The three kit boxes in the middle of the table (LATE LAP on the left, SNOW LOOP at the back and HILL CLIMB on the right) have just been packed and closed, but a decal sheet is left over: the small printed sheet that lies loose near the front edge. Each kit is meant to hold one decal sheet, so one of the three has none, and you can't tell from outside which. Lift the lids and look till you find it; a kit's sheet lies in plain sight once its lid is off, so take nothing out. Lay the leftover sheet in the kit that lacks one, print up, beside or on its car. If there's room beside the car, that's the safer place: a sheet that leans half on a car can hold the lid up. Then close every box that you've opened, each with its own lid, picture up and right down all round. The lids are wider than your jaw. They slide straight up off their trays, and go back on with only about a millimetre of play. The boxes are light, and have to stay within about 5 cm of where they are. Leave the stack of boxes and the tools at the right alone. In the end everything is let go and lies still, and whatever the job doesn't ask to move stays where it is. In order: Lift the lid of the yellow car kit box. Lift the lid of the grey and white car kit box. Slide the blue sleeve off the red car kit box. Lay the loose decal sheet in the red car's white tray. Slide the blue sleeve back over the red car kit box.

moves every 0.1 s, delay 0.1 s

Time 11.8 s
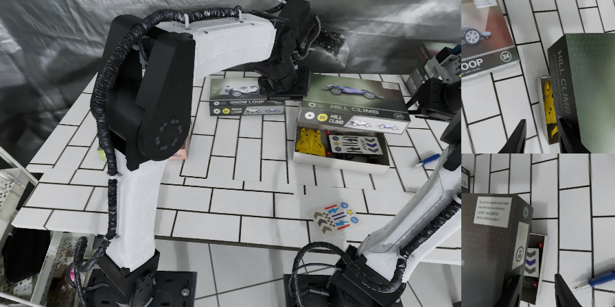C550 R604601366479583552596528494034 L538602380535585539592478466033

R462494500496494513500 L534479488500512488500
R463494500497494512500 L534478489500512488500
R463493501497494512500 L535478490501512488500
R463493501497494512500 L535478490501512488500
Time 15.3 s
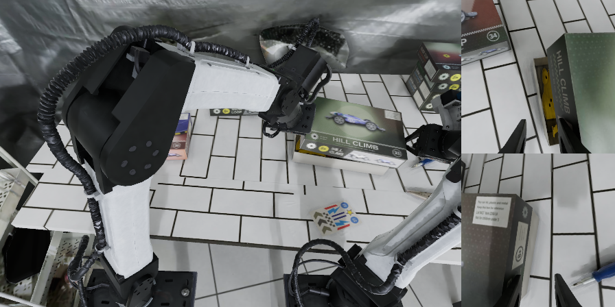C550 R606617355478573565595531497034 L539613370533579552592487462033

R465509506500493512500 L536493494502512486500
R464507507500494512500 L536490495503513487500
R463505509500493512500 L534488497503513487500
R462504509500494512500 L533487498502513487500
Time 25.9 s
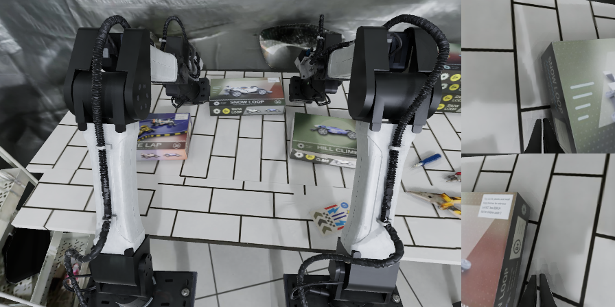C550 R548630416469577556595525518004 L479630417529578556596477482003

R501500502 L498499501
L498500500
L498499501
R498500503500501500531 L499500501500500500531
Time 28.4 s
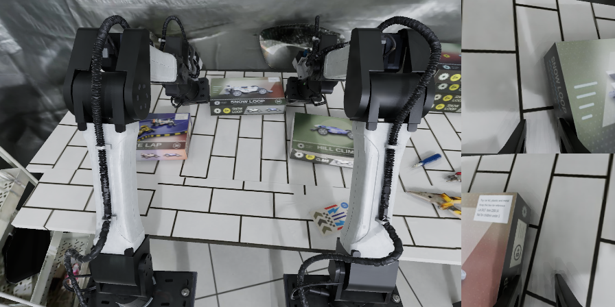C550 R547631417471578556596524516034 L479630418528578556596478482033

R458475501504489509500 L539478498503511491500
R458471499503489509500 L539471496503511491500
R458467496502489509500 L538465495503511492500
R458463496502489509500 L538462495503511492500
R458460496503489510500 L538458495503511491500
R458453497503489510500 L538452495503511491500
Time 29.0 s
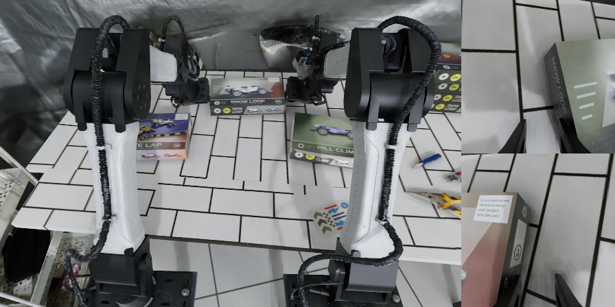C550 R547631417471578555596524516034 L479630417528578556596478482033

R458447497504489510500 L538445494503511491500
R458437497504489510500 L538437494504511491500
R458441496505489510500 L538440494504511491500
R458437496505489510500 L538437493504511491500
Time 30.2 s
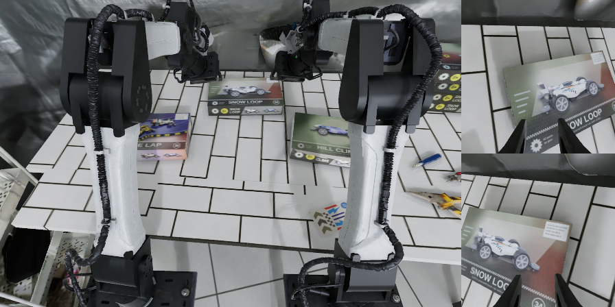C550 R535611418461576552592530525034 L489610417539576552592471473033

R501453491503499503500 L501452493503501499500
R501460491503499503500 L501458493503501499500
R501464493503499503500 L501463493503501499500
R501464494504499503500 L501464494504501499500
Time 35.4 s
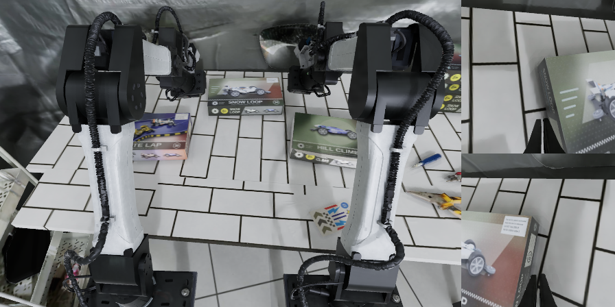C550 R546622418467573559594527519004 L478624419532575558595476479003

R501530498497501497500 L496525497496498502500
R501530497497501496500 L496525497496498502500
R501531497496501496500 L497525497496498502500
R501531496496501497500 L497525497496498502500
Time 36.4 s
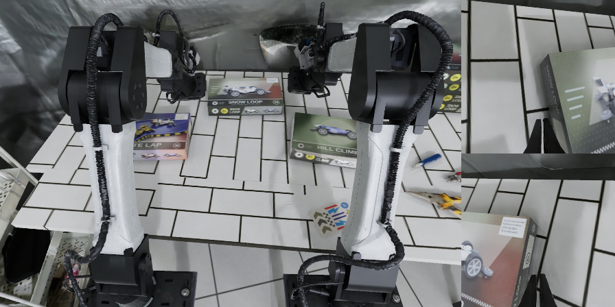C550 R546624419468574560595526519004 L477626419531576557595477480003

R501518497497500498500 L497515499497498501500
R500505500 L498515498497498501500
R499497502 L498515498497498501500
R499497502 L497515498497498501500
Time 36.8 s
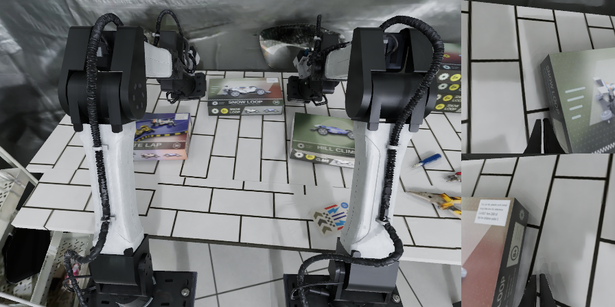C550 R547630417469576557595526517004 L477626419531576557595477480003

R499497502 L497515499497498501500
R499497502 L498515498497498501500
R499497502 L498515498497498501500
R499497502 L498515499497498501500
R499497502 L497515498497498501500
R499497502 L497515498497498501500
R498497502 L498520498497498501500
R496497502 L499526498497498501500
R494497502 L501525498497498501500
R492497502 L502523498497498501500
R491497501501499499531 L504518498498498501531
R490497501501500500531 L505514499498498501531
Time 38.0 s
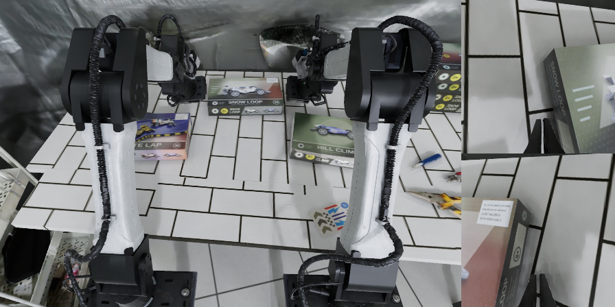C550 R546630417470576557595525517011 L477629419530577557595477480010

R486496500501498501517 L512514497498500499517
R480496498501496504500 L518512496497503497500
R472495496500493506500 L526511494497506495500
R465495494500491508500 L532510493497508493500
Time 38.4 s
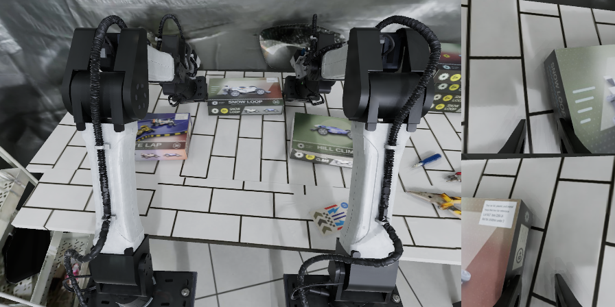C550 R545630418471577557596524517034 L477629419529577558596478481034

R463495494500491508500 L534510492497508493500
R460495493499490509500 L538509491497509492500
R456494492499489510500 L541508490497510491500
R456486494501489510500 L541500493499510491500
R457477496503489510500 L541492495501511491500
R457478496503489510500 L541492495501511491500
R457478496503489510500 L541492495501511492500
R457478496503489510500 L541492495501511492500
R457478496503489510500 L541492495501511491500
R457478496503489510500 L541492495501511491500
R457478496503489510500 L541493495501511491500
R457478496503489510500 L541493495501511492500
R457478496503489510500 L541493495501511492500
R457471495503488510500 L540485494501512491500
R457464493503487511500 L540478492501512490500
R457460493503487511500 L540475492501512490500
R457457493503487511500 L540472492501512490500
R456450493503487511500 L542465492500512490500
R454444493503487511500 L544458492501512490500
R454445494504487511500 L544459493501512490500
R452440493504487511500 L545454492502512490500
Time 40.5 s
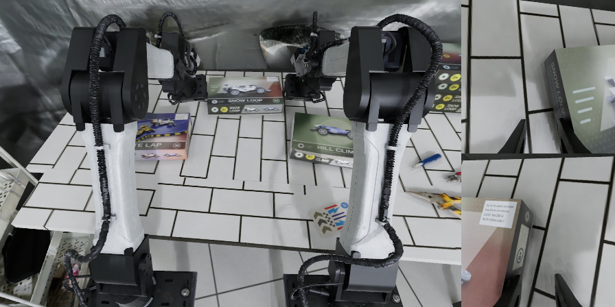C550 R545628417471577556596524517034 L477627419529577557596478481034

R452447493504487511500 L545460492501512490500
R451444492503487511500 L547457491501512490500
R451449492503487511500 L547462491501512490500
R451441491503487511500 L546454490501512490500
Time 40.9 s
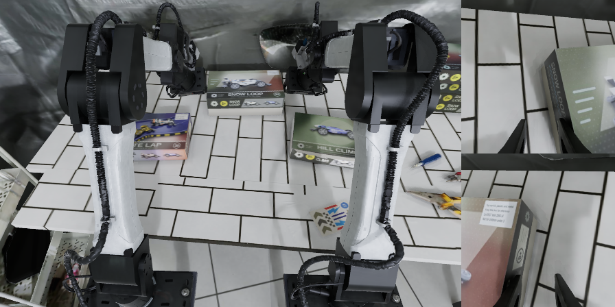C550 R545622418471577556596524517034 L477622419529577557596478482034

R451445491504487511500 L546458490501513490500
R451438490504487511500 L546450489501513490500
R451444490504487511500 L546457489501513490500
R451443489503487511500 L546455488501512490500
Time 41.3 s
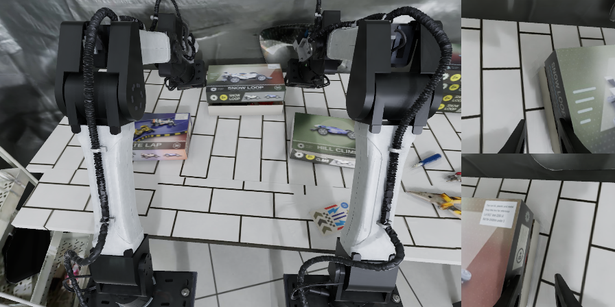C550 R545617418471577556596524517034 L477617420529577557596478482034

R451442488503487511500 L546454487501513490500
R451448488503487511500 L546460487501513490500
R451445487504487511500 L546457487501513490500
R451443486504487511500 L546455486501513490500
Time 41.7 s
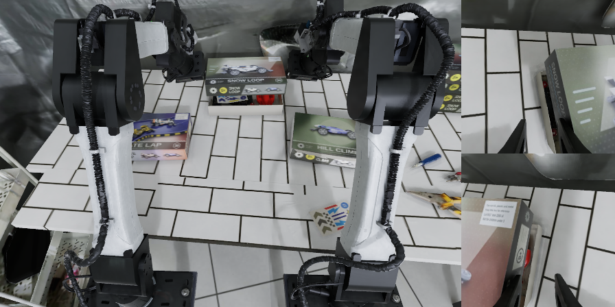C550 R545611418471577556596524517034 L477611420529577557596478482034

R451447487504487511500 L546459487501513490500
R451449488504487511500 L546461487502512490500
R451454487503487511500 L546465486502512490500
R451458487503487511500 L546469486501513490500
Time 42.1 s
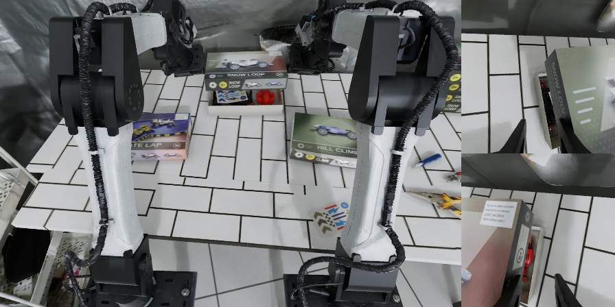C550 R545607418471577556596524517034 L477607420529577556596478482034

R451460487503487511500 L546470487502513490500
R451461488504487511500 L546472488502513490500
R451461488504487511500 L546472488502513490500
R451461489504487511500 L546472489502513490500
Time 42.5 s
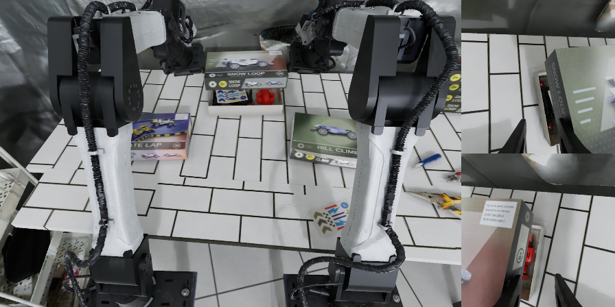C550 R545606418471578556596524517034 L477606419529578556596478482034

R451461489504487511500 L546472489502513490500
R451460489504487511500 L546472489502513490500
R451461489504487511500 L546472489502513490500
R451462489504487511500 L546473489502513490500
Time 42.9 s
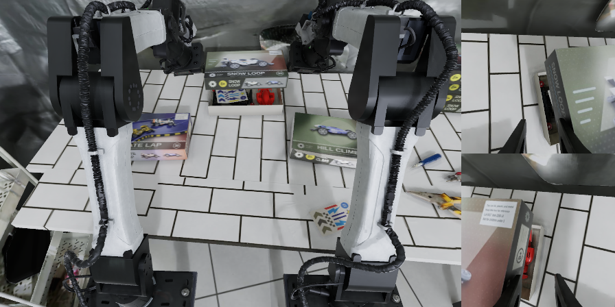C550 R545606418471578556596524517034 L477606419528578556596478482034

R451462489504487511500 L546473489503512490500
R451462489504487511500 L546473489503513490500
R452466488507486510500 L542477488505513488500
R453471488509486509500 L538481488507514485500
R452473485511486508500 L537484485509514484500
R451474485513486507500 L536485485512514483500
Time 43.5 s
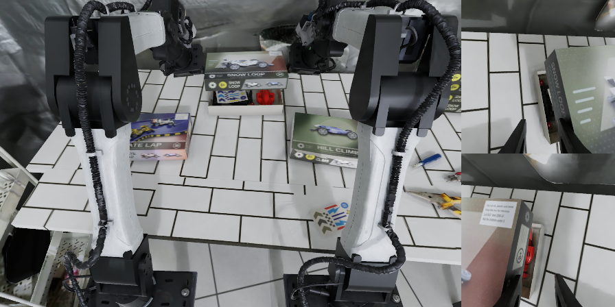C550 R545607417471578556596524517034 L477607418530577556596477482034

R450471487515486506500 L536484487514513484500
R450469489517486505500 L538480490517513484500
R450466492517486505500 L540475493517513485500
R450466493517486506500 L542473495516514485500
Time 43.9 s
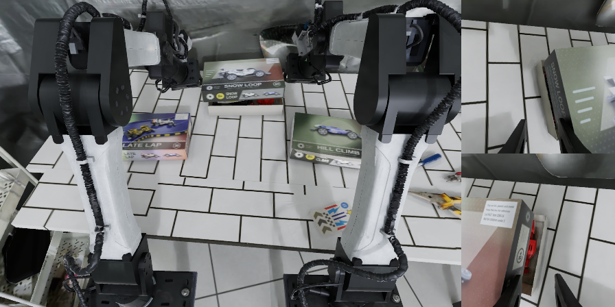C550 R543610413473575560596520519034 L475612414532573561595474481034

R451473496513486507500 L543477498512514486500
R452480497509486508500 L544482498509515487500
R453485497506485508500 L544485497506515487500
R453490495503485509500 L544490496504515487500
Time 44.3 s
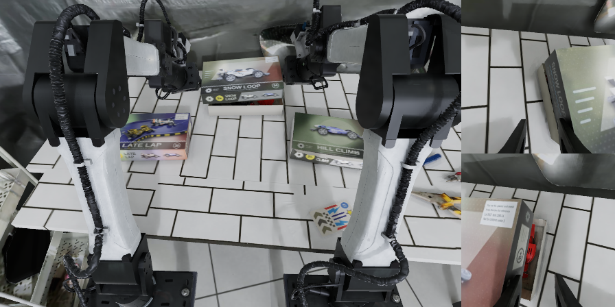C550 R542609413475571565597516520034 L475613415532568566595475480034

R452495493502485509500 L544496494502515488500
R452499492500485509500 L544500493500515488500
R452502491499485509500 L544503492499515488500
R452505491498485509500 L544506492499515488500
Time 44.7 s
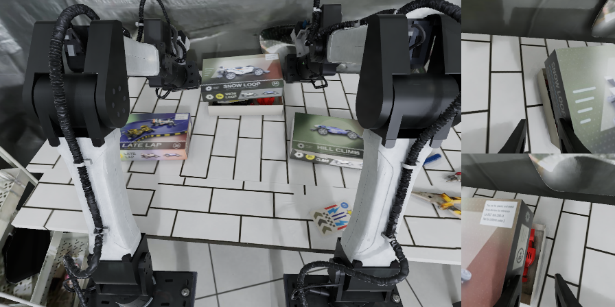C550 R542608414475570567597515521034 L475612416533566568595475479034

R452507492498485509500 L544508493499515488500
R452507492499485509500 L544508493499515488500
R452504492499485509500 L544505492499515488500
R452501491499485509500 L544502492499515488500
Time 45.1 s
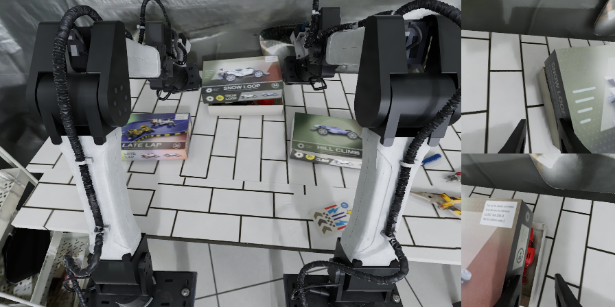C550 R543610415475570567597515521034 L475614416533567567594475479034

R452499491499485509500 L544501491499515488500
R452499491499485509500 L544501491499515488500
R452499491499485509500 L544501491499515488500
R452499491499485509500 L544501491499515488500
R452499491499485509500 L544501491499515488500
R452499491499485509500 L544501491499515488500
R452504491499487509500 L545506492500517489500
R453509491499488510500 L545512493502518489500
R453513490499488510500 L545514493501518489500
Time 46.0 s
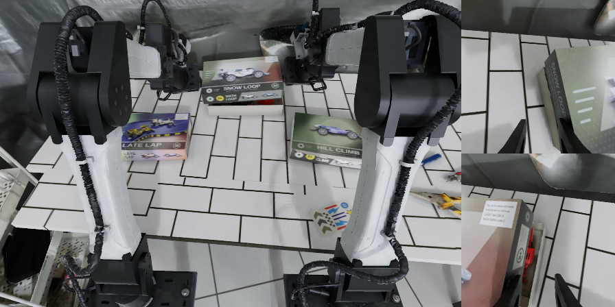C550 R543610415475570567597515520034 L475615416533566567594475479034

R452514490499488510500 L544515491501518490500
R453504496501485511500 L546506497502516491500
R455493501504483512500 L549498503504514491500
R456492503504483512500 L550496504504514491500
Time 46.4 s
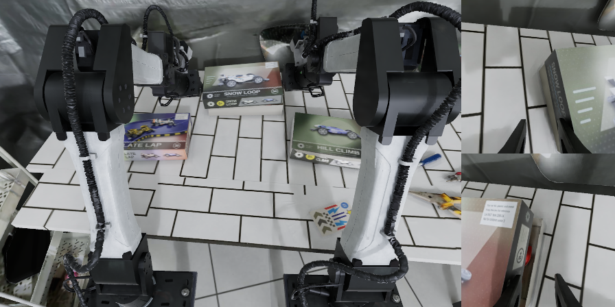C550 R543615414476570567597514519034 L475620417534566567594474478034

R457491503503483512500 L552495504504514491500
R459494500501483512500 L554494504504514491500
R461495498499484512500 L556492506504514491500
R461494498498484513500 L556494503501514492500
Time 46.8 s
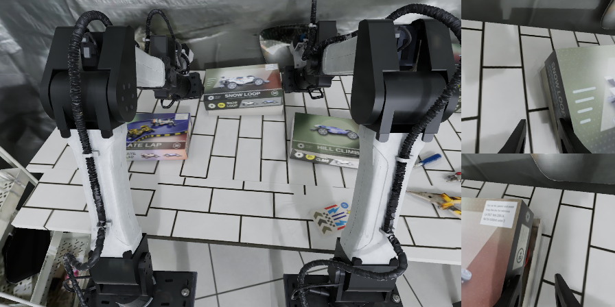C550 R544617416476571567597514520034 L476622418534566567594474478034

R460494498498484513500 L555497499498514492500
R458496497495485516500 L553498497496515494500
R457499495493486517500 L552501495494516496500
R457502495491486518500 L552503494492516497500
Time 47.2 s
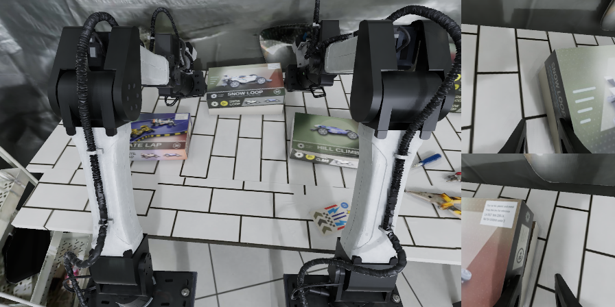C550 R545618418475571566597516519034 L478622420533567566594475478034

R457504493490486519500 L552504493491515498500
R456504492490486519500 L552506491490515497500
R456504491490487519500 L551508489490515497500
R454501493493487518500 L550511488491515496500
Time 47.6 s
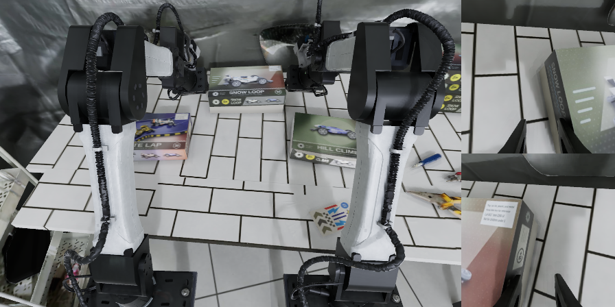C550 R547621420473573562596521518034 L479623422531572562595477479034

R453499496497486517500 L549514487492515495500
R453501493497486516500 L549516486494515494500
R454501491497487516500 L549516486495515493500
R454500490498487516500 L549514487497514493500
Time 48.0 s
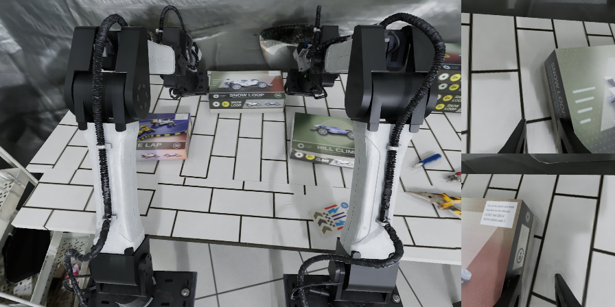C550 R547626420471575559596524517034 L479625422529576558596478480034

R454501489498487516500 L550513488498514493500
R454500489498487516500 L550513488498514493500
R454503489498487516500 L549516487498515493500
R454505489498487515500 L549518487498515492500
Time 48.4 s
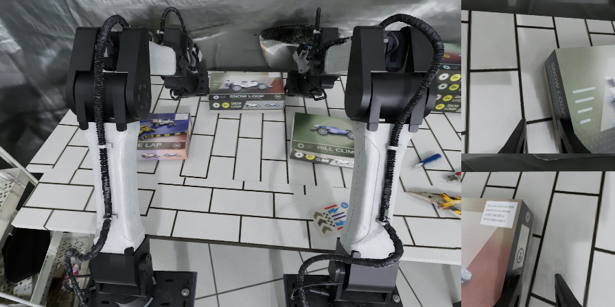C550 R547627420471575559596524517034 L479626422529576558596479480034

R454505489498487515500 L549519487498515492500
R454505489498487515500 L549519487498514492500
R454505490498487515500 L549518487498514492500
R454502490498487515500 L549515487498514492500
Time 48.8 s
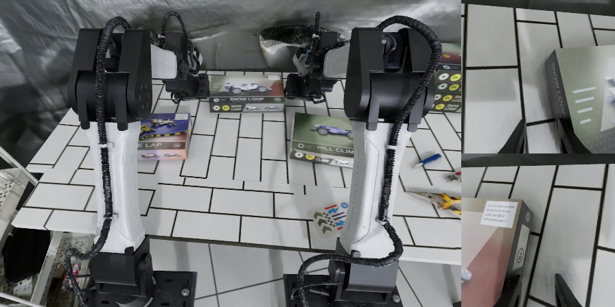C550 R547629419471576559596524516034 L479629422529576558596479480034

R453500490498487515500 L549513487497514492500
R453498490498487515500 L549513487497514492500
R454498489498487515500 L549512487497514492500
R454498489498487515500 L549512487497515492500
R454498489498487515500 L549512487497514492500
R454498489498487515500 L549512487497514492500
R454498489498487515500 L549512487497514492500
R467498492499490511473 L535512490498511494473
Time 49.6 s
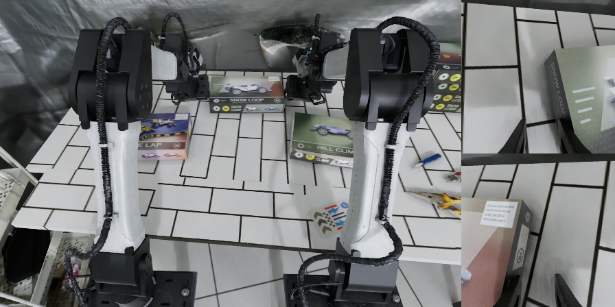C550 R547630419471576559596524516034 L479629422529576559596479480034

R481498495499493508473 L521512493499507496473
R498499498499498502487 L502513497499502499487
R518500501500504497500 L480514501499497501500
R519494501500503497500 L480507501499497501500
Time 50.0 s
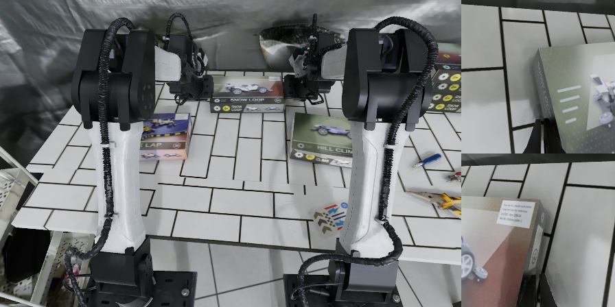C550 R544630419467574558594527520004 L482629421532575558595478477004

R517488500500503497500 L481501500
R514476500499502498500 L488489499
R510464500 L495477498498500501500
R501446496498501499500 L493457494496501501500
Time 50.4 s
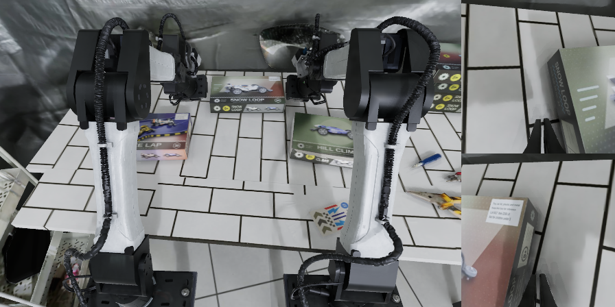C550 R546629419469576558595525518004 L478630422530575558595478480004

R493433491 L489435494
R481438481498500500500 L477434488499500501500
R471444475 L467444480
R464457473499500501500 L464463474497501500500
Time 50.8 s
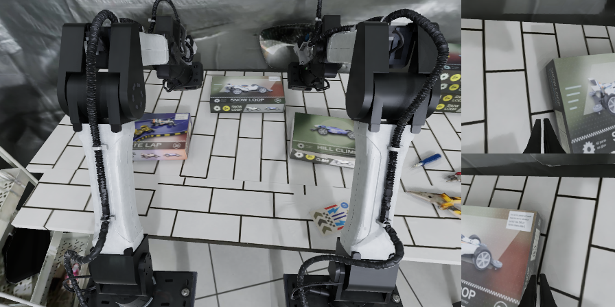C550 R545618418470577556596524517004 L474617421529577557596479481004

R462473469497501501500 L463482470495502499500
R465486466495503501500 L466495465494503499500
R468490466494504501500 L468499463494503498500
R468487468496504501500 L468496464495503498500
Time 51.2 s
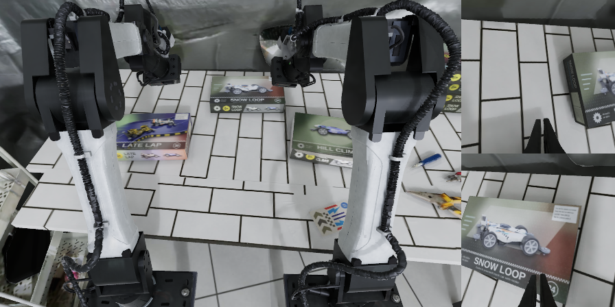C550 R531613411468578554595525520004 L460612415527578556596479483004

R467481471498504501500 L468491467497503498500
R468480472499504501500 L469490467497504499500
R468480473500504501500 L470491466497504498500
R469481473500504501500 L470493466497504498500
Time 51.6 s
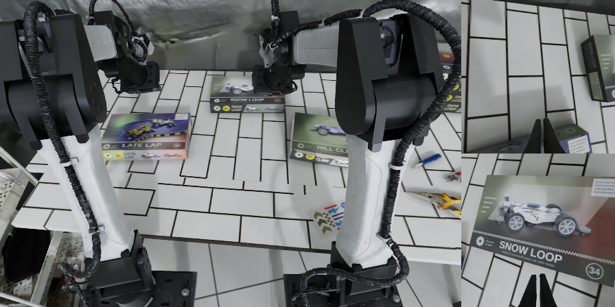C550 R519614402469581550595525519004 L447612407526580554597479485004

R470482474500504501500 L471494465496504498500
R469481476501504501500 L471494465496504498500
R469481476501505502500 L472494464496504498500
R469481476501505502500 L474493464497505497500
